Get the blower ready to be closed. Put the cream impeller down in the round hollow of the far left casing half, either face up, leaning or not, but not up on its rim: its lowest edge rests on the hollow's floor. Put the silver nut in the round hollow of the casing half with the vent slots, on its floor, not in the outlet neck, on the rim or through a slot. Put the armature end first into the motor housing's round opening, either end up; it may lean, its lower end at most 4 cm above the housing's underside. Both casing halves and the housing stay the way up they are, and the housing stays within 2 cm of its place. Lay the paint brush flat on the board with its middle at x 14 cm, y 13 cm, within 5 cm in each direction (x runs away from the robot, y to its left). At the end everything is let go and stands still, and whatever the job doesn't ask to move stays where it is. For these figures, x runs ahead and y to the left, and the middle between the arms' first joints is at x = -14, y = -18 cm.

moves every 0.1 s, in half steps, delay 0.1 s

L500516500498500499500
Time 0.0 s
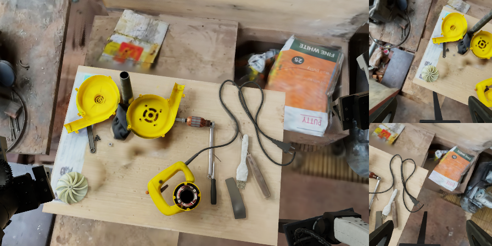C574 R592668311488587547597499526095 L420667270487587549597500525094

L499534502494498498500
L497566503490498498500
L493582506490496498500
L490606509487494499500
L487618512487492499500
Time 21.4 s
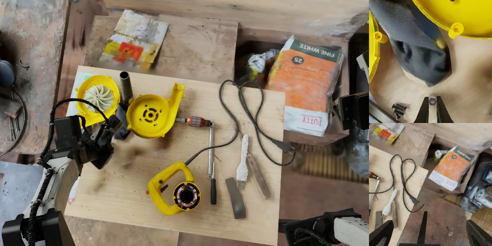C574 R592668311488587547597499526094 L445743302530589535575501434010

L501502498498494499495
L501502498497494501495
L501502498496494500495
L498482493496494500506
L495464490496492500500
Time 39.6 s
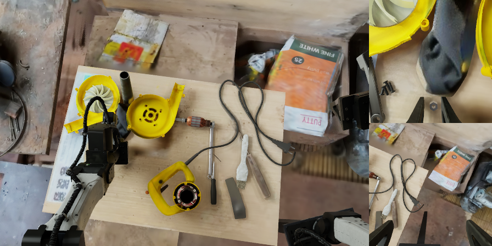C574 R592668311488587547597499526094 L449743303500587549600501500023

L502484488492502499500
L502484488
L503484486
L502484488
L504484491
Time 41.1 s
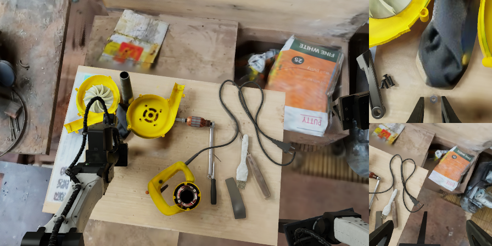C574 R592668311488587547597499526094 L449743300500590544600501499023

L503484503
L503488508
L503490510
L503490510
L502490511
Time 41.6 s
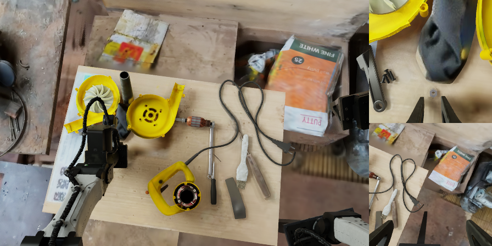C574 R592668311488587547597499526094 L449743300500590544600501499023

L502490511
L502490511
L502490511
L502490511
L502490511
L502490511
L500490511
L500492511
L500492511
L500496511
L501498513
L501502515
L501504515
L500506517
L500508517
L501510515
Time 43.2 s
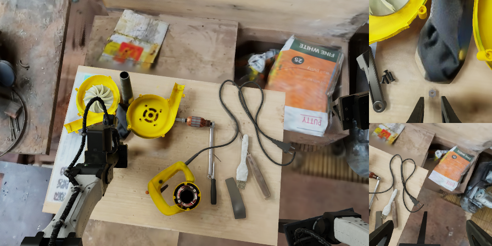C574 R592668311488587547597499526094 L449742300501590545600500499023

L501514515
L499516513
L500518511
L501520509
L501520509
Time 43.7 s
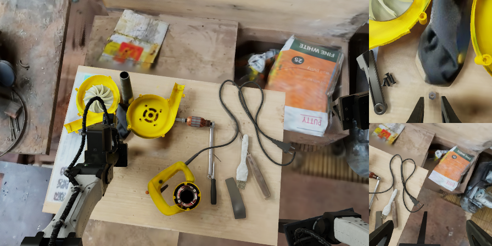C574 R592668311488587547597499526094 L449741301501589546600500499023

L500522506
L500522504
L500522504
L500522504
L500522504
L500522504
L500522504
L500522504
L500518504
L500510504
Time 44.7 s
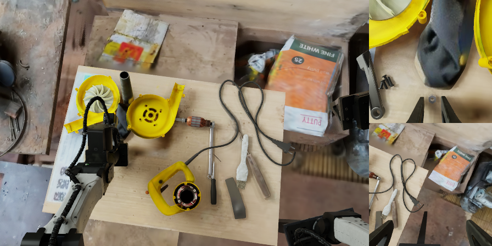C574 R592668311488587547597499526094 L449743302501589546600500499023

L500500500
L500500500
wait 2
L500500500500500500495
L500500500500500500495
L500500500500500500492
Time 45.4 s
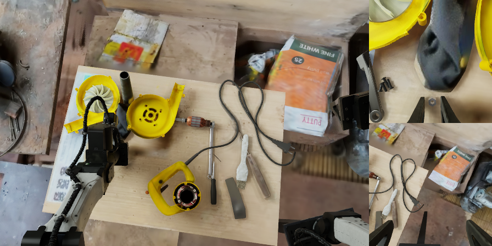C574 R592668311488587547597499526094 L449743302501589546600500499018

L500500500500500500492
L500500500500500500493
L500500500500500500495
L500500500500500500495
L500500500500500500495
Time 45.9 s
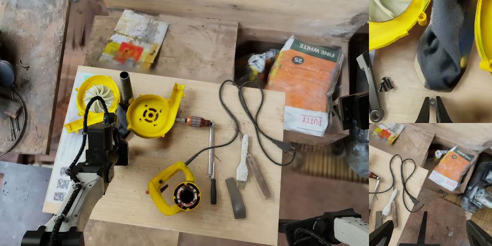C574 R592668311488587547597499526094 L449743302501589546600500499009

L500500500500500500495
L500500500500500500495
L500500500500500500506
hold
hold
hold
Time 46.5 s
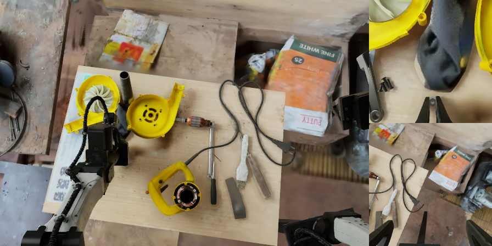C574 R592668311488587547597499526094 L449743302501589546600500499009

L500482494
L500464489
L501434481498498499500
L503402475
L516392487498498499500
L527402491
L552440503489496500500
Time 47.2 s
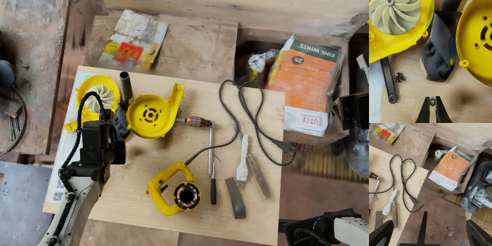C574 R592668311488587547597499526094 L450729303501587549600500498009

L572468513485494501500
L591486535485490501500
L594506551484486502500
L584514548483484504500
L575510544487482506500
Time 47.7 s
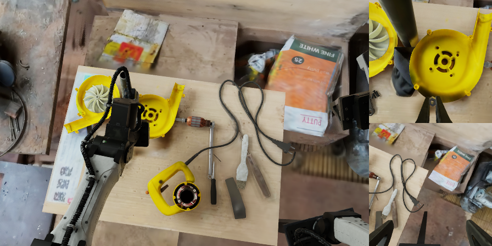C574 R592668311488587547597499526094 L471724315506589545600496495009

L554514532489482506500
L540524524491484507500
L519548507490486509500
L505564498490488509500
L498556495493490508500
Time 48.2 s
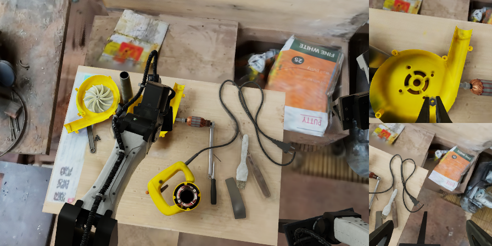C574 R592668311488587547597499526094 L482729321504591541600496498009

L496544499497490507500
L496528499502492507500
L495522496502492507500
L495520492499494508500
L494520489497494507500
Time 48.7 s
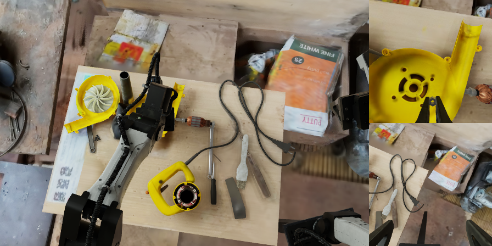C574 R592668311488587547597499526094 L482732322504591542600496499009

L492520488497494507500
L492520488497494507500
L492520488497494507500
L492520488497494507500
L492520488497494507500
L494518489497494507500
L496512494498496506500
L497506497
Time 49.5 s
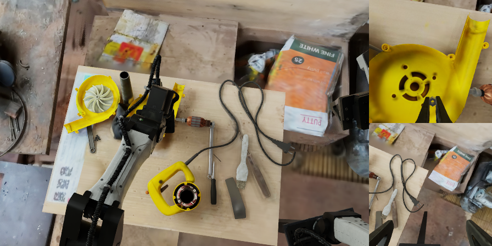C574 R592668311488587547597499526094 L481734321501591541600499501009

L496504499
L496502499
L498504499
L498502499
L499504497
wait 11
L501504496
L504508495
L505512493
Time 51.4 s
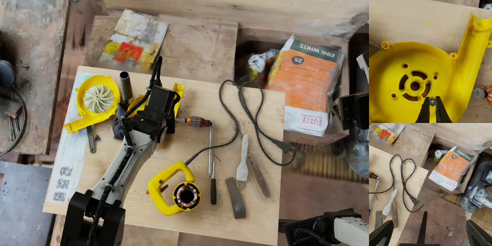C574 R592668311488587547597499526094 L481735320499592540600500502008

L506512496
L506510500
L504508506
L503506508
L503506508
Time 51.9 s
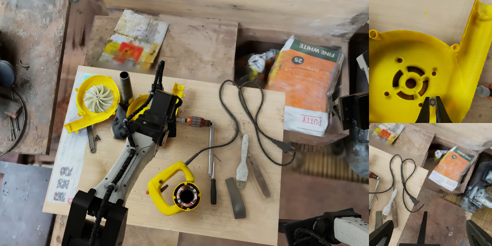C574 R592668311488587547597499526094 L482738319499592539600500502008

L502508507
L502508507
L500508504
L501506503
L500506500
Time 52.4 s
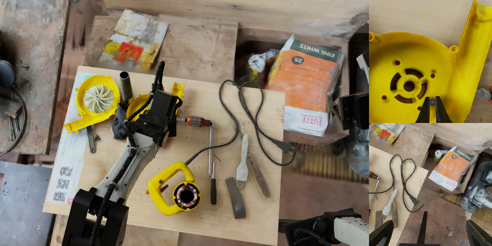C574 R592668311488587547597499526094 L482738320499591541600500502008

L500508500
L500506500
L501506498
L501506498
L501506498
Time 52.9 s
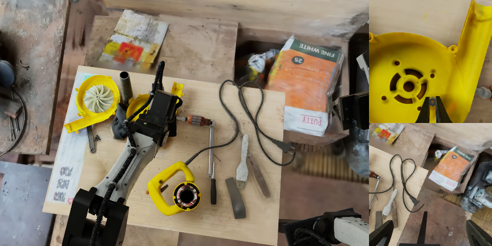C574 R592668311488587547597499526094 L482738320499591541600500502008

L501506498
L501506498
L501506498
L501506498
L501506498
L501506498
L500500500
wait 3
L500498500500500500514
L500496500500500500514
L498496499500500500509
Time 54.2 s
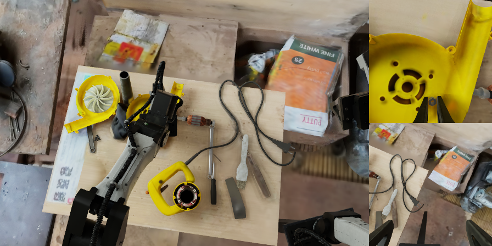C574 R592668311488587547597499526094 L483738320500591542600500501021

L494498498
L496498499
L496496499
L494498498
L494496498
L494496498
L496496499
L494498498
L494498498
L494496498
L494498498
L496496499
L496496499
L494498498
L494496498
L494496498
L494496498
L494498498
L496496499
L496498499
L496498499
L496496499
L496496499
L496498499
L496478499
L497456497
L498424493
L502392494
L523382485503504499500
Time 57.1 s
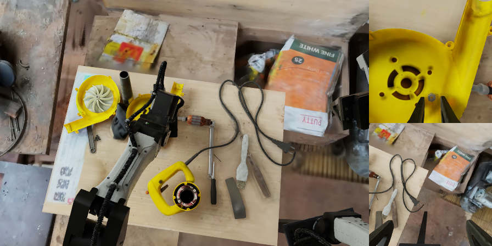C574 R592668311488587547597499526094 L483737318498593538600501502021

L541380477505508498500
L576398448506516496505
L600416431506520496505
L621428414504524495507
L627440403503524497505
